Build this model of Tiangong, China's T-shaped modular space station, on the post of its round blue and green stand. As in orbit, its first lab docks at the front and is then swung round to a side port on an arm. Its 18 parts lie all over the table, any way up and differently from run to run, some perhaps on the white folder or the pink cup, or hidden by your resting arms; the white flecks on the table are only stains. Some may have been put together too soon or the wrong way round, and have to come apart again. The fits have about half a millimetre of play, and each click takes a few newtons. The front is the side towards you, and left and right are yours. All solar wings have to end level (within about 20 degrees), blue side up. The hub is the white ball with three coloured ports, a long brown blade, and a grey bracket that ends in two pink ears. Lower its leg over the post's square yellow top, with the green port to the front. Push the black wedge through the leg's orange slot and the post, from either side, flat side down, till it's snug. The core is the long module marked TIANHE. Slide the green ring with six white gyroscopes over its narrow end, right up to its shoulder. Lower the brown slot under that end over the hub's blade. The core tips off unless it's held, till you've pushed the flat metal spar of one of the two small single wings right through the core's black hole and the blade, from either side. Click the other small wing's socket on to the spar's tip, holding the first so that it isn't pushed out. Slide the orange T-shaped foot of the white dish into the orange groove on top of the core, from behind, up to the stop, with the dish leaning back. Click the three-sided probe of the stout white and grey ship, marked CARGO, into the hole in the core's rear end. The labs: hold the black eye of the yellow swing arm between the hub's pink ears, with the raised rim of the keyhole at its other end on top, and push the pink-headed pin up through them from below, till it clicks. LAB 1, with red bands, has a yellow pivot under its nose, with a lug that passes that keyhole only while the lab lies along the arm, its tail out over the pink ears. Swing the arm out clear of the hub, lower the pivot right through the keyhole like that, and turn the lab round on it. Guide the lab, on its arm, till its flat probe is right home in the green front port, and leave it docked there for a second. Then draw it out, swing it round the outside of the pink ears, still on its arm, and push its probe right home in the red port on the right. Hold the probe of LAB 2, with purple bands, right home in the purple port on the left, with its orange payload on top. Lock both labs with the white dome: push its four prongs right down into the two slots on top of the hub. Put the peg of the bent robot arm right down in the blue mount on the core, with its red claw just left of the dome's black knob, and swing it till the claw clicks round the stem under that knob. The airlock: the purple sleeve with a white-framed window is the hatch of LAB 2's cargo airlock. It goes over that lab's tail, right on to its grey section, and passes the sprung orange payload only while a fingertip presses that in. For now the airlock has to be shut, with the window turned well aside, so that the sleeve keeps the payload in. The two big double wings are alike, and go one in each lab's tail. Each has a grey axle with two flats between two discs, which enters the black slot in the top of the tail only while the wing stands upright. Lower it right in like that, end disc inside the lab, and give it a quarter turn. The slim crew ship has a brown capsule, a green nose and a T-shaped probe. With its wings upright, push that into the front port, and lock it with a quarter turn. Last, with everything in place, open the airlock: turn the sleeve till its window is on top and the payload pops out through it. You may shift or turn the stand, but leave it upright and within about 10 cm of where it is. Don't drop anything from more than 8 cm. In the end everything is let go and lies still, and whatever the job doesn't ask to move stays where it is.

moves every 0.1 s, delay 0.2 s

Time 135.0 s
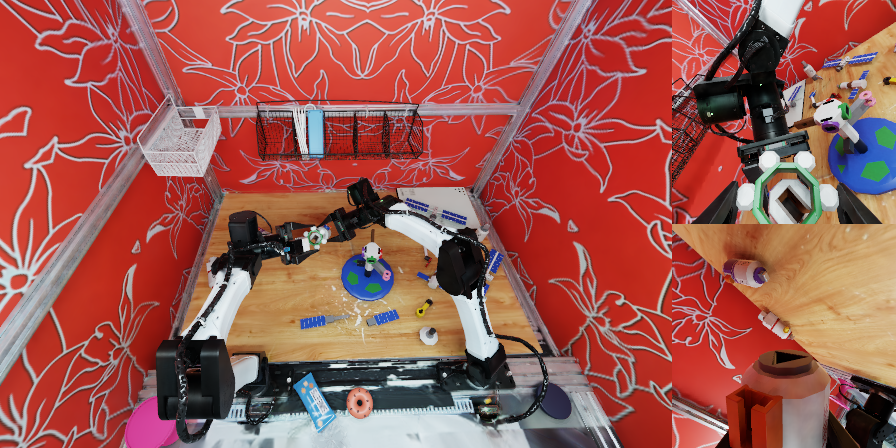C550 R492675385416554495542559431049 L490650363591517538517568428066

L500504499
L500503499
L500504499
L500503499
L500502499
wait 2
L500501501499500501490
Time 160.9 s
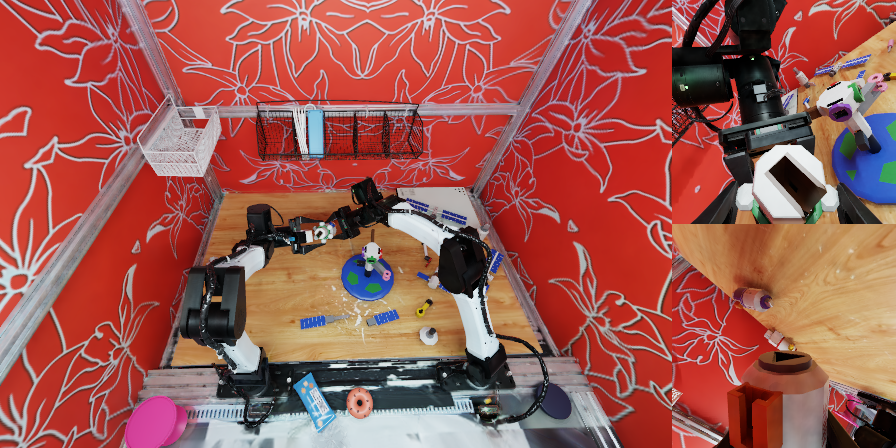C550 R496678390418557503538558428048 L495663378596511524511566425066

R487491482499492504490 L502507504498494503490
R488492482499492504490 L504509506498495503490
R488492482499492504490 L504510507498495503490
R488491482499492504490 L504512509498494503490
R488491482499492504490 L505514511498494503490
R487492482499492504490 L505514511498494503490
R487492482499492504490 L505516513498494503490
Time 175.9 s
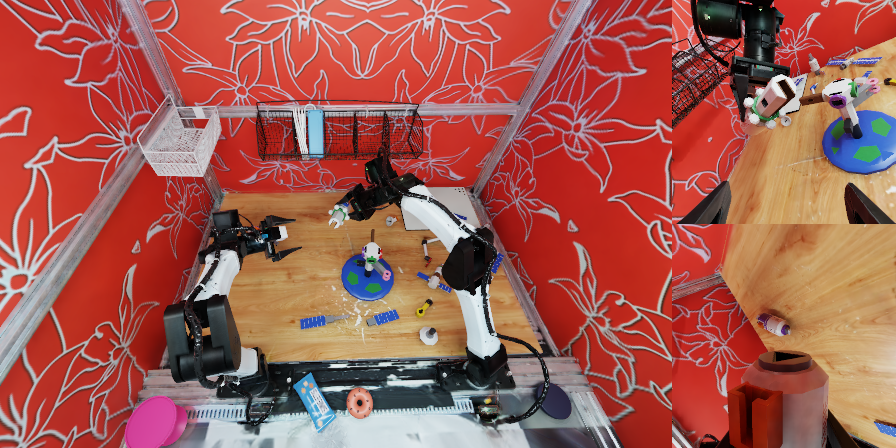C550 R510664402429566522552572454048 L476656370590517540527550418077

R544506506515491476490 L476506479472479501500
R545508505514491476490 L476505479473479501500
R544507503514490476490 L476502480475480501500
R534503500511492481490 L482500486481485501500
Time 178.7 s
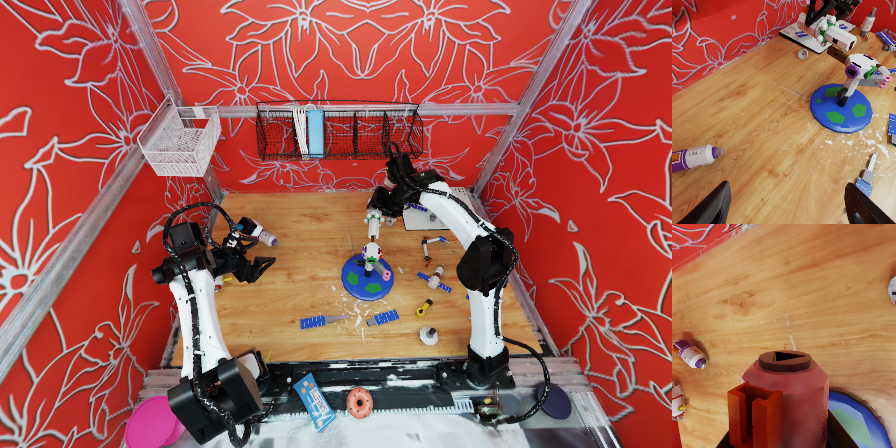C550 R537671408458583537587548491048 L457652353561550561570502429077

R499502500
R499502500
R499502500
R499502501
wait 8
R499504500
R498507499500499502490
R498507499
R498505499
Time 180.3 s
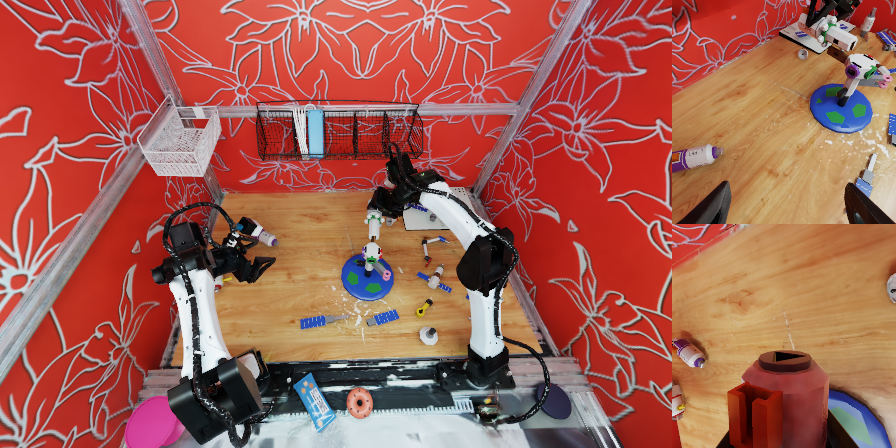C550 R537672408458583536587548490048 L457652353561550561570502429077

R497497501502499502490
R497495502502499502490
R497497501
R497498501
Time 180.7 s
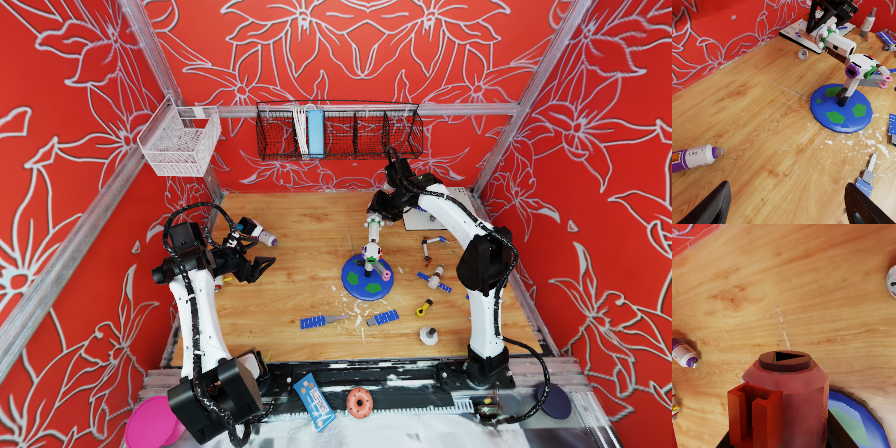C550 R537675407459584534588547489048 L457652353561550561570502429077

R497499501
R497499501
R497499500
R497497500
R497497500
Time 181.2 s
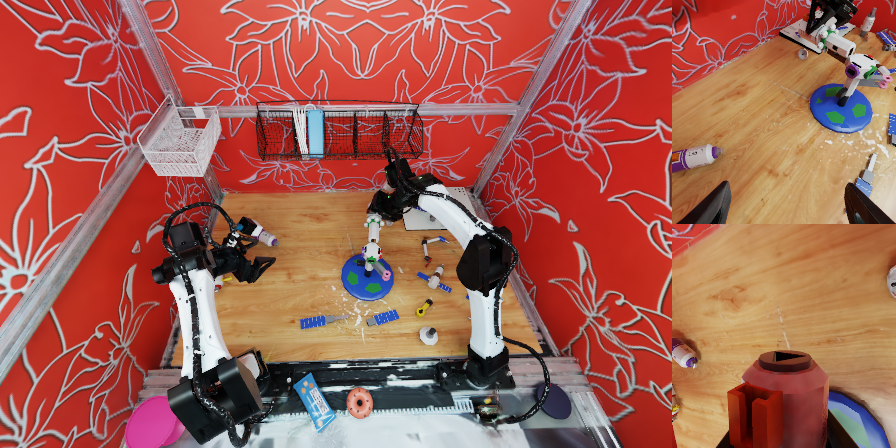C550 R537676407459584534588547489048 L457653353561550561570501429077

R497496500
R498496500
R498496500
R499496500
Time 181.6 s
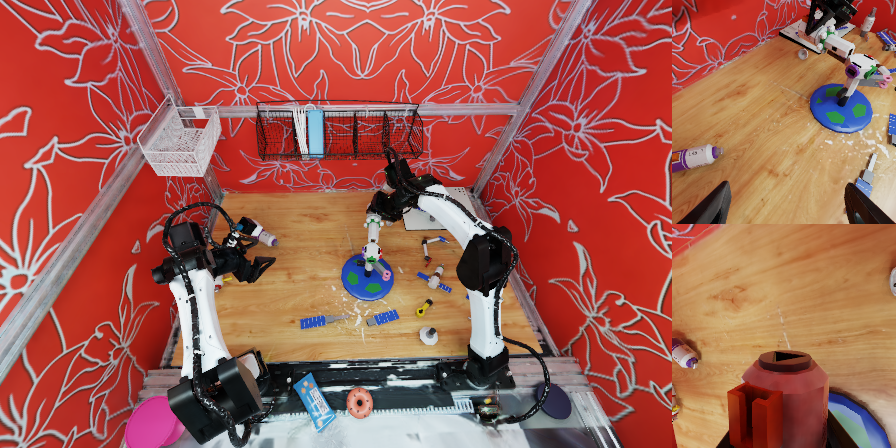C550 R537676407458584535587548490048 L457653353561550561570502429077

R499496499
R500496499
R500497499
R501497500
R500496499
R500496500
R500496499
R501497500
R500498500
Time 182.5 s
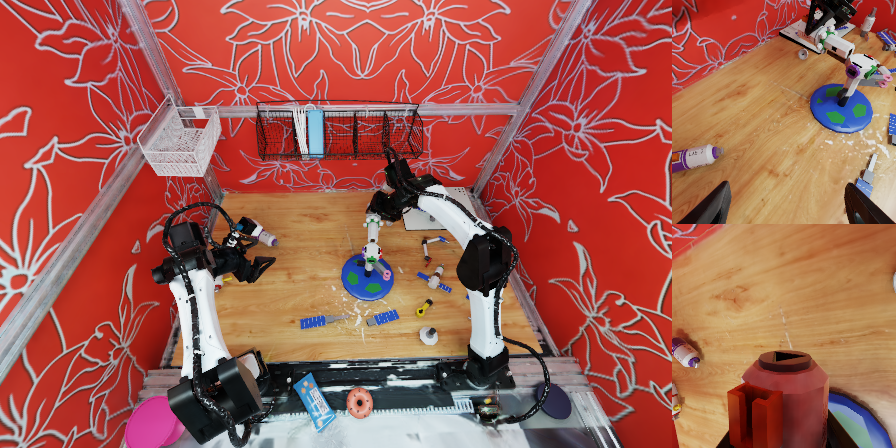C550 R536676407458584535587548490048 L457653353561550561570502429077

hold
hold
hold
R501504500499500499490
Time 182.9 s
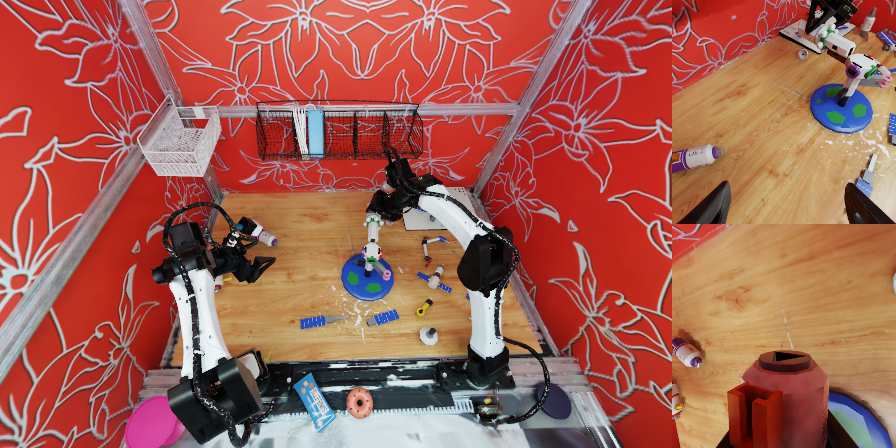C550 R536675407457583535587548491048 L457653353561550561570502429077

R501507500499500498490
R501508500
R501511500
R502513500
R502513500
R502512501
R502513500500501498490
R502510500
R502510500
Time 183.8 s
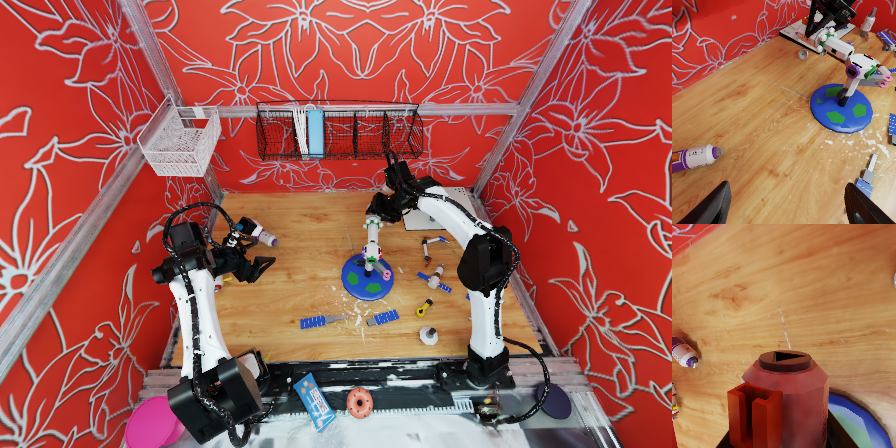C550 R536678407457584534587548490048 L457653353561550561570502429077

R503509500
R503508500
R503506501
R503504501
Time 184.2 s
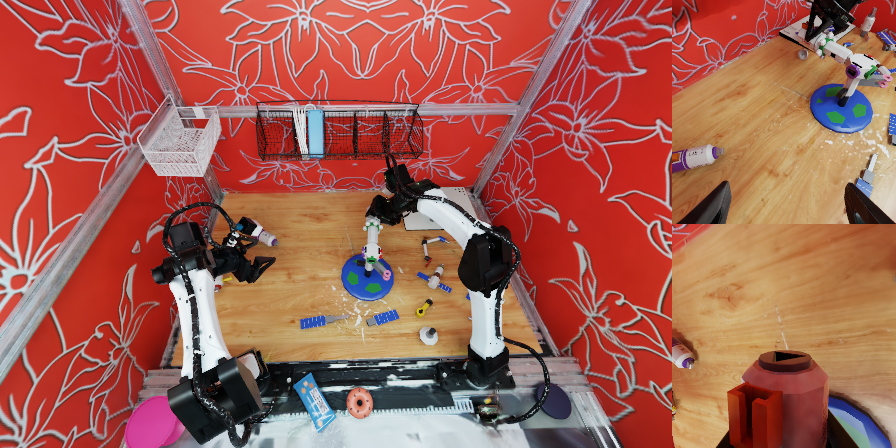C550 R536680407457584535587549490048 L457653353561550561570502429077

R503504500
R503504501
R503504501
R503504500
R503504500
R502504500
R502504500
R502503500
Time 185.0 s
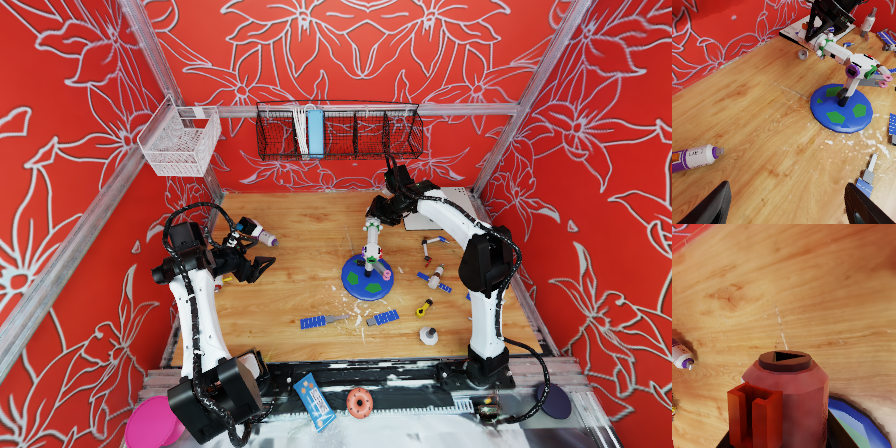C550 R536680407457583535587549490048 L457653353561550561570502429077

R502503500
R501503500
R501503500
R502503500
R501503500
R501503500
R501503500
R501503500
R500500500500500500490
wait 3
R496498496499499502490
R493497493498498503490
R492497492497498503490
R490496490496498504490
R489495488496497505490
R487494486495497506490
R486493484495497506490
R485492482494497507490
R483492481493497507490
R484492482493497507490
R484492482493497507490
R484492482494497507490
R484492482494497507490
R484492482494497507490
R485492483494497507490
R486493483494497507490
R486493483494497507490
R486493483494497507490
R486493483494497507490
R486493483494497507490
R486493483494497507490
R486493483494497507490
R486493483494497507490
R488494485494497507490 L506512494500504500476
R490494488495498506490 L512525488500509500476
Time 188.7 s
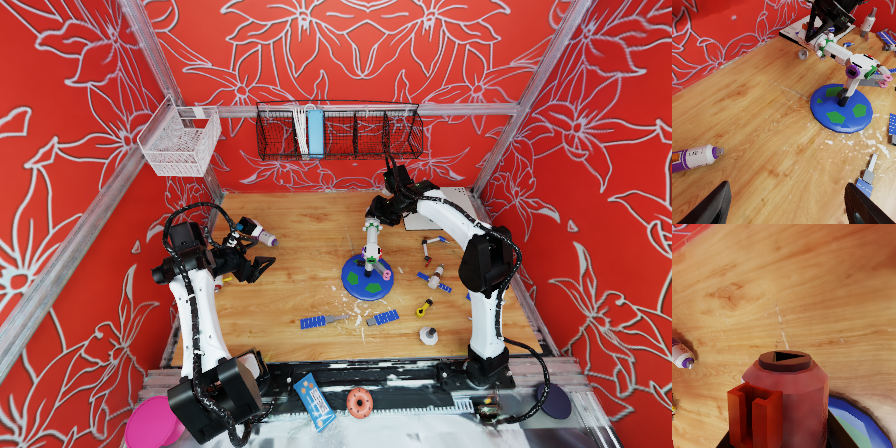C550 R536680407457583535587548490048 L457652353561550561570502429077

R490494489495498506490 L517537482499512500487
R491494490496498506490 L521544478499514500500
R491494490496498506490 L521542478500514500500
R492495492496499505490 L522540477502515500500
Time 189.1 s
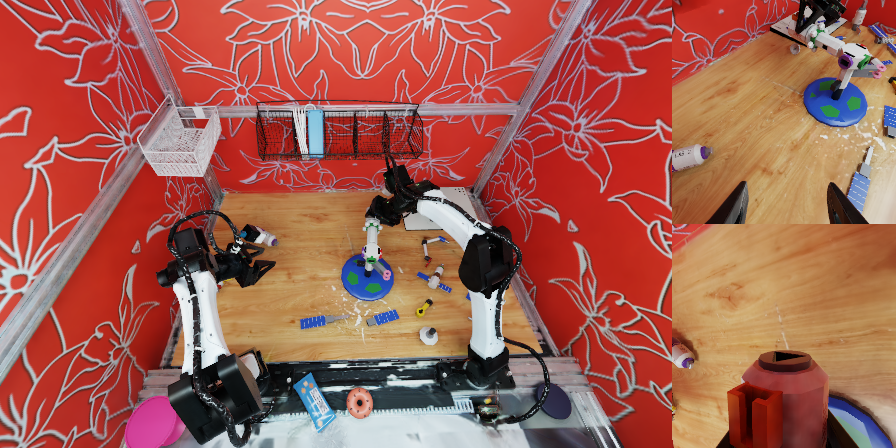C550 R536680407457583535587548490048 L459659351565551557566501425054

R492495493497499505490 L522540477502516500500
R493495495497499505490 L522540477502516500500
R493495494497499505490 L522540477502516500500
R493495494497499505490 L522541477502516499500
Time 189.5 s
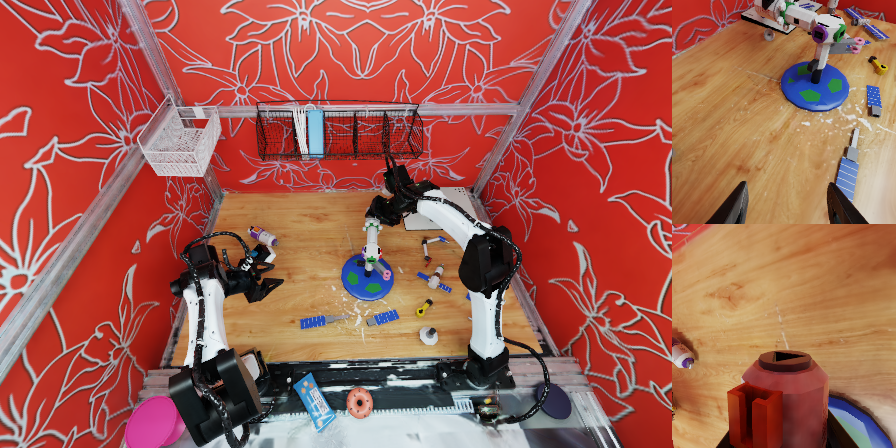C550 R536680407457583535587548490048 L464672345571551548555501417054

R493495494497499505490 L521542477501515499500
R493495494497499505490 L521542477501515498500
R493495494497499505490 L521541476501515499500
R493495495497499505490 L521541476500515498500
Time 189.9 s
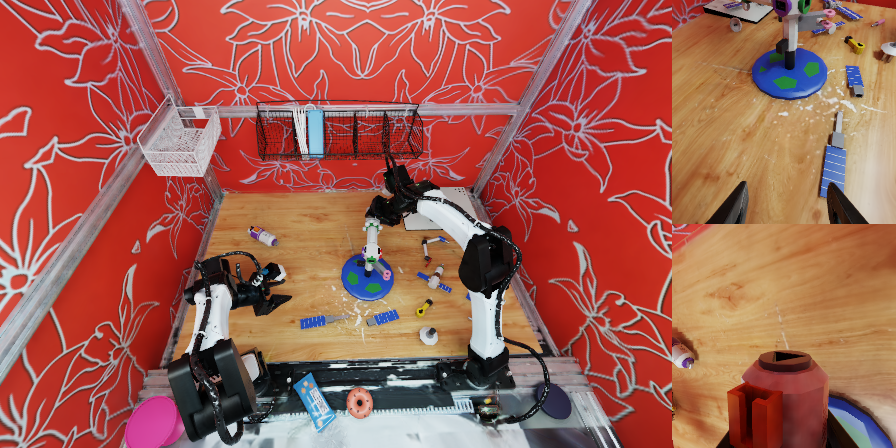C550 R536680407457583535587548490048 L470684339577551538543502410054

R493495495498499505490 L521538476500514499500
R493496495498499505490 L519534478500512498500
R493496495498499505490 L517529481501510499500
R493496495498499505490 L515524483500508499500
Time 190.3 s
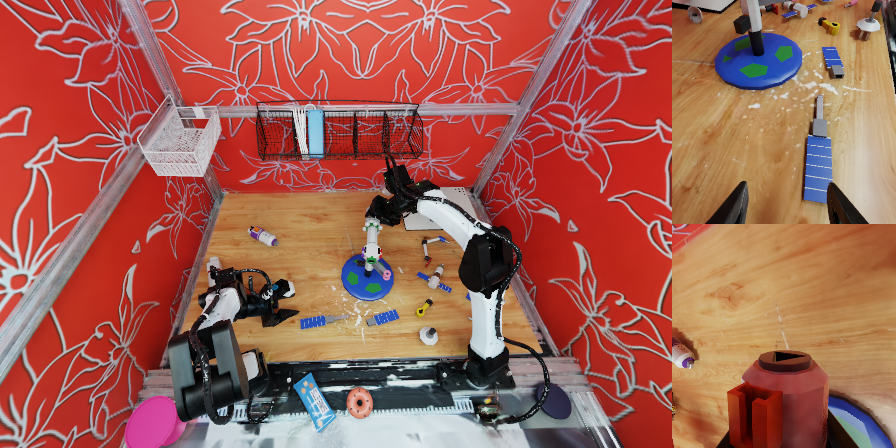C550 R536680407457583535587548490048 L475696334582550527530502405054

R493496495498499505490 L512518486500506499500
R493496495498499505490 L511515487499505498500
R493496495498499505490 L511513488497504498500
R493496495498499505490 L512513486496504498500
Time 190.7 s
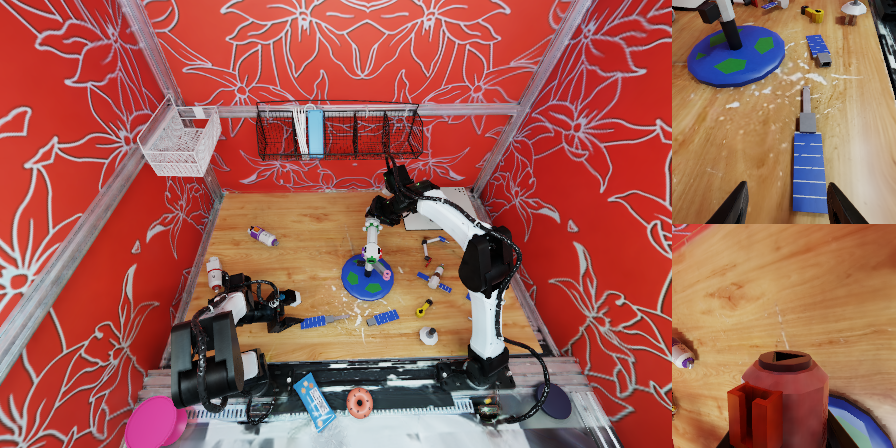C550 R536680407457583535587548490048 L478702332583550523523506403054

R493496495498499505490 L512511486495503498500
R493496495498499505490 L511511486494502497500
R493496495498499505490 L511511486493501497500
R493496495498499505490 L511512486493501497500
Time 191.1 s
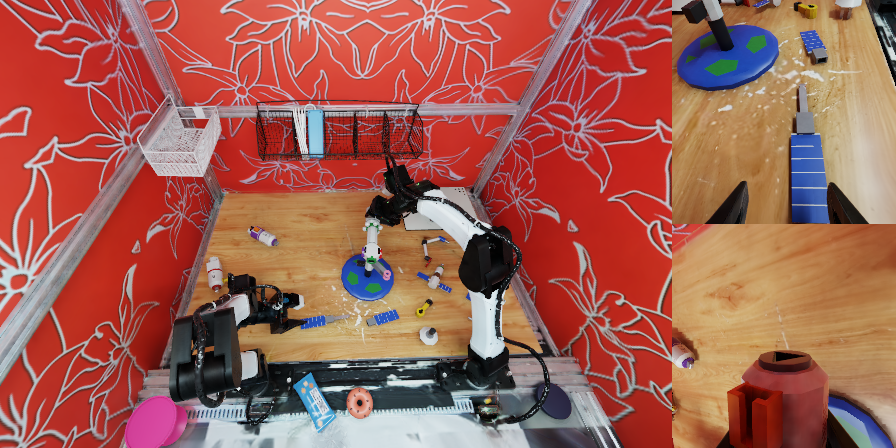C550 R536680407457583535587548490048 L481705331584550520519509402054

R493496495498499505490 L509509487493501498500
R493496495498499505490 L506506488493500498500
R493496495498499505490 L505505488493500498500
R493496495498499505490 L504505487493500498500
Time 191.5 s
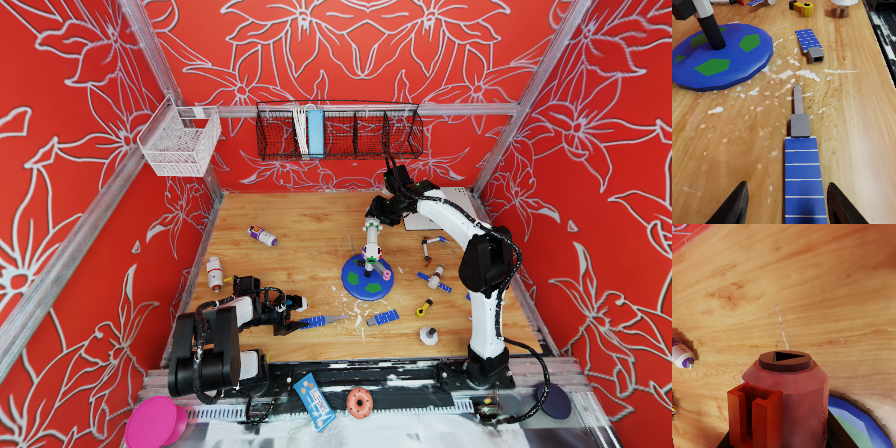C550 R536680407457583535587548490048 L483707331585550519518508402054

R493496495498499505490 L505505486493500498500
R493496495498499505490 L505505486493500498500
R493496495498499505490 L504504488494500498500
R493496495498499505490 L502501493496500499500
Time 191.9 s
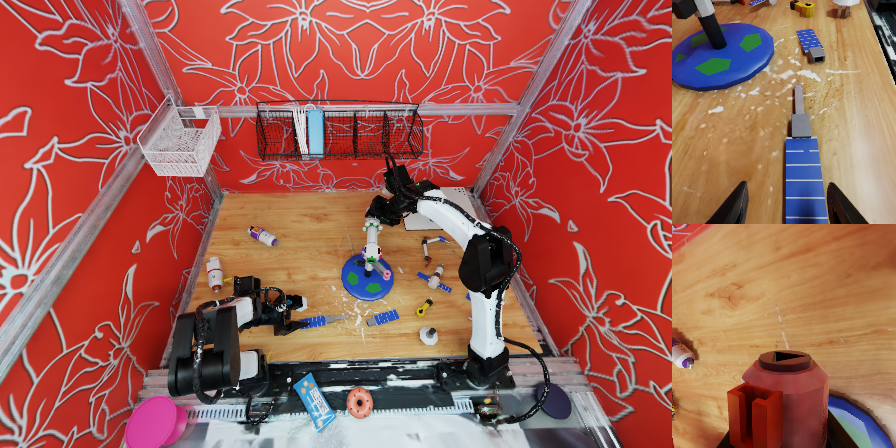C550 R536680407457583535587548490048 L483707330585550519518506402054

R493496495498499505490 L501500497
R493496495498499505490 L501500498
R493496495498499505490
R493496495498499505490
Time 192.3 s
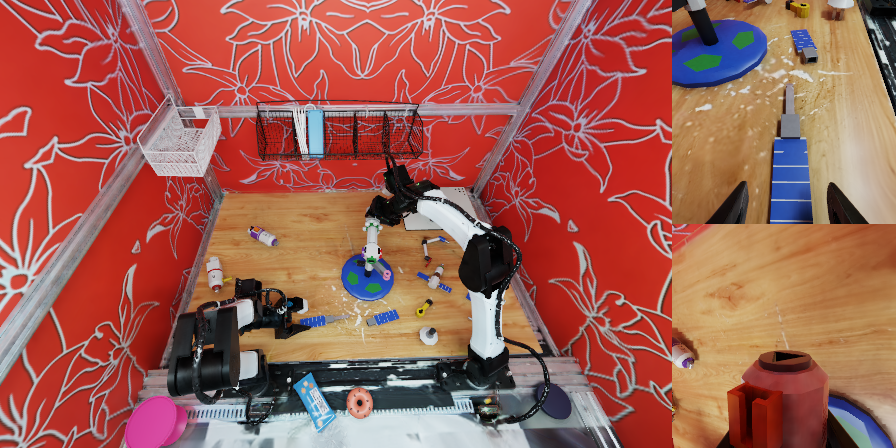C550 R536680407457583535587548490048 L484708328585549517518503402054

R493496495498499505490
R493496495498499505490
R493496495498499505490 L505503499
R493496495498499505490 L509506500
R493496495498499505490 L514509502
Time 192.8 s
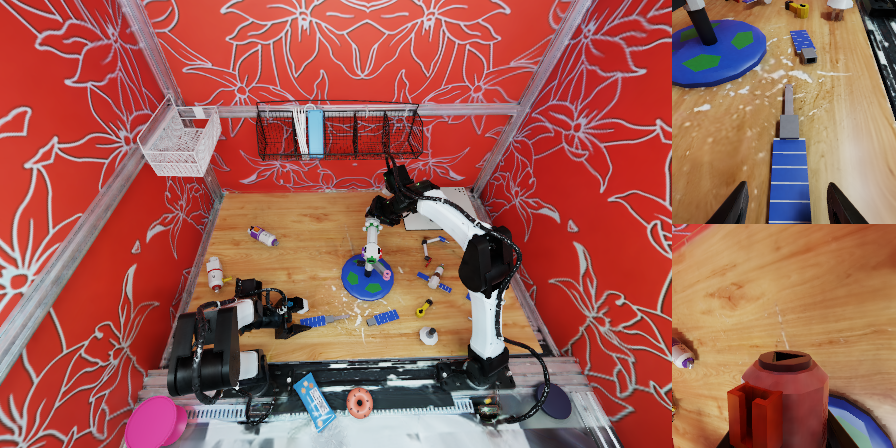C550 R536680407457583535587548490048 L484708328585549517518502402054

R493496495498499505490 L515508508
R493496495498499505490 L510506512503498501500
R493496495498499505490 L508505516504497501500
R493496495498499505490 L506506517504496502500
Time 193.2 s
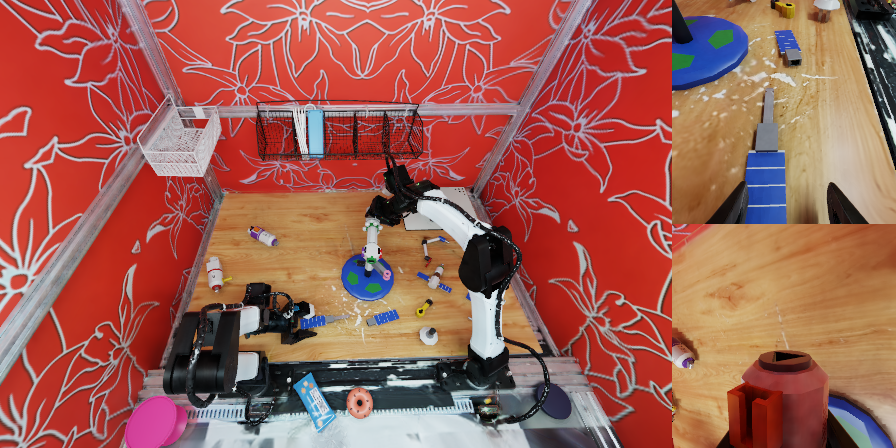C550 R536680407457583535587548490048 L489711324587548511514498401054

R493496495498499505490 L507507513504497503500
R493496495498499505490 L503506513504497503500
R493496495498499505490 L502505515505496503500
R493496495498499505490 L503507514504496503500
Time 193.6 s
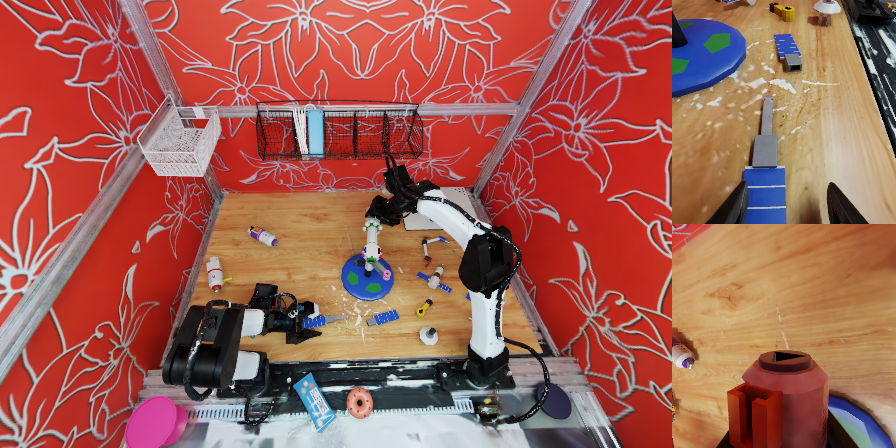C550 R536680407457583535587548490048 L492712325588547511514497401054

R493496495498499505490 L505508512504497504500
R493496495498499505490 L505507513505497504500
R493496495498499505490 L502505515506496504500
R493496495498499505490 L499504514505496504500
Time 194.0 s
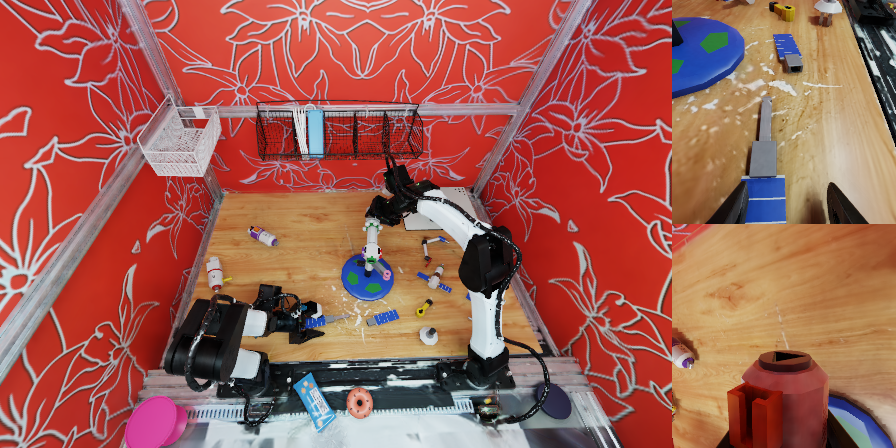C550 R536680407457583535587548490048 L494713325588547511514496401054

R493496495498499505490 L497504513505496504500
R493496495498499505490 L497504512504496504500
R493496495498499505490 L497504511504496504500
R493496495498499505490 L497504511504497504500
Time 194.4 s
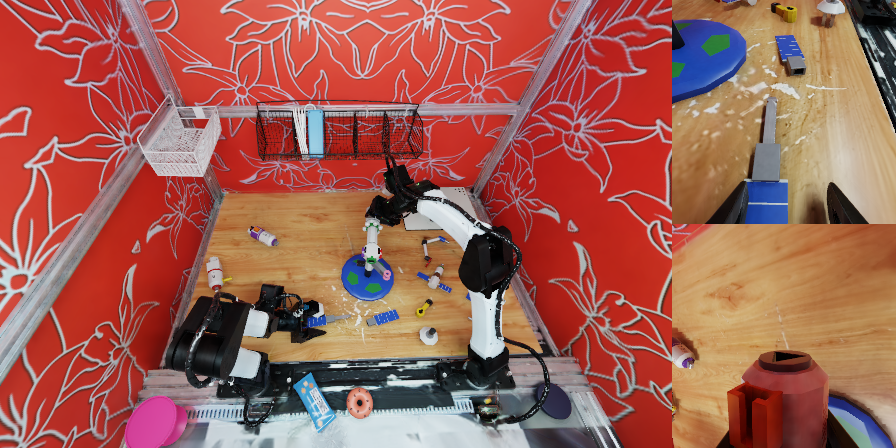C550 R536680407457583535587548490048 L495713326588547512515497401054

R493496495498499505490 L497504508504498503500
R493496495498499505490 L498503506503498502500
R493496495498499505490 L499501504
R493496495498499505490 L499499503
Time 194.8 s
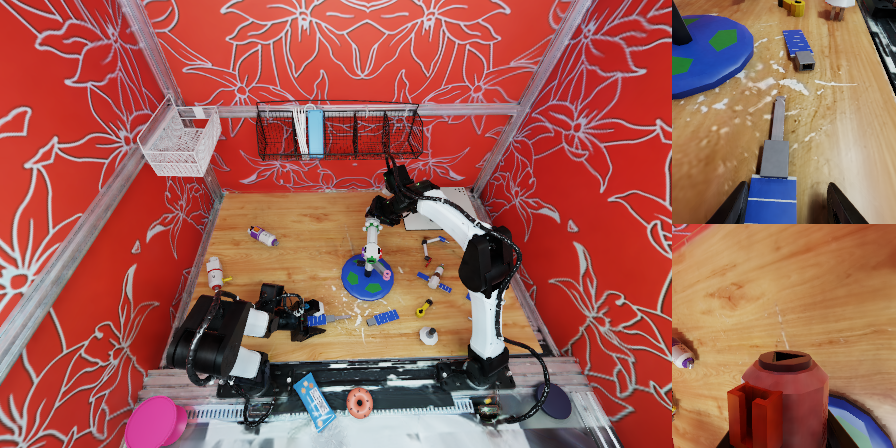C550 R536680407457583535587548490048 L495714328586549514517499401054

R493496495498499505490 L500499501
R493496495498499505490
R493496495498499505490
R493496495498499505490 L500499499500501499460
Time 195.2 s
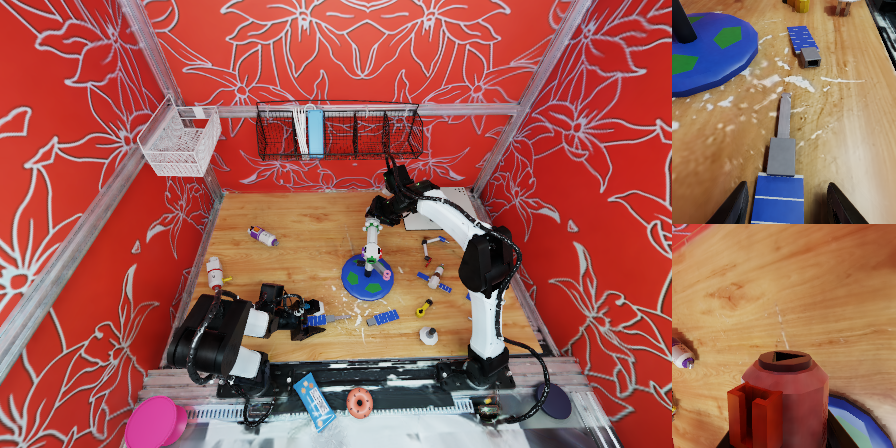C550 R536680407457583535587548490048 L494714329585550516518501402054

R493496495498499505490 L500499499499501500460
R493496495498499505490 L501499499499501500465
R493496495498499505490 L501499498499501499469
R493496495498499505490 L501499499500501499469
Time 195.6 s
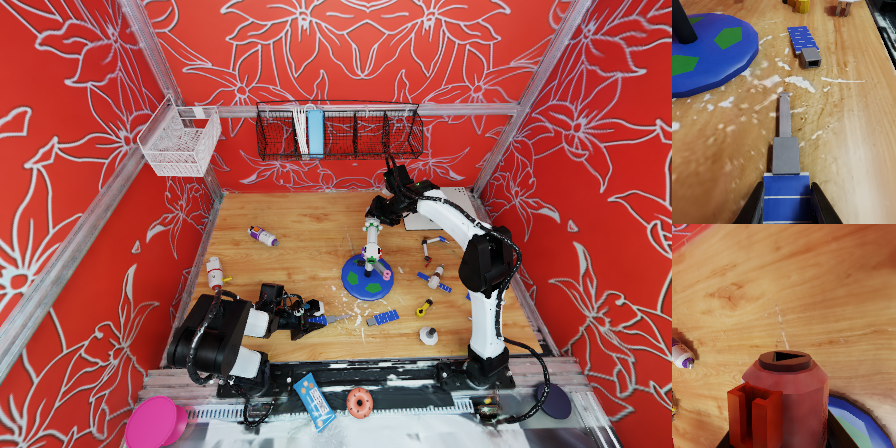C550 R536680407457583535587548490048 L494714329585550516518502402031

R493496495498499505490 L500499499500500499469
R493496495498499505490
R493496495498499505490
R493496495498499505490
R493496495498499505490
R493496495498499505490
R493496495498499505490
R493496495498499505490
R493496495498499505490
R493496495498499505490
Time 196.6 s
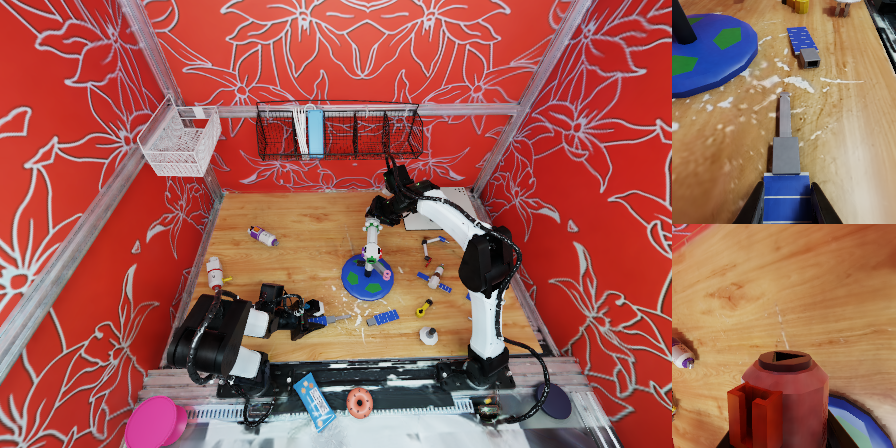C550 R536680407457583535587548490048 L494714329586549516518501402031

R493496495498499505490
R493496495498499505490
R493496495498499505490
R493496495498499505490 L500492502
R493496495498499505490 L500484503
R493496495498499505490 L498474507500501501490
R493496495498499505490 L497467512
